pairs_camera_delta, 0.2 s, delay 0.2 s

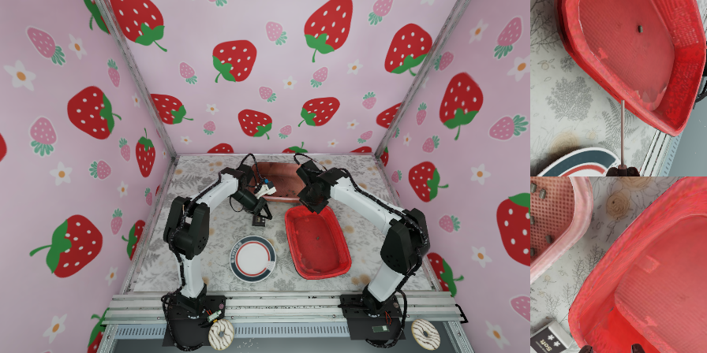R 167 117 856, -9 42 90, 71 66 -24, 22. L 15 157 834, 71 63 31, 45 -7 -89, 4. Camera 878, 0 -63 -77

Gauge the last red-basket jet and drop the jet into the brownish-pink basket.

R: position x=+44 y=+110 z=-10 rotation rx=-8.3 ry=+2.6 rz=-14.9 grip=+1 | L: rotation rx=+0.0 ry=+0.0 rz=-0.1 grip=-4
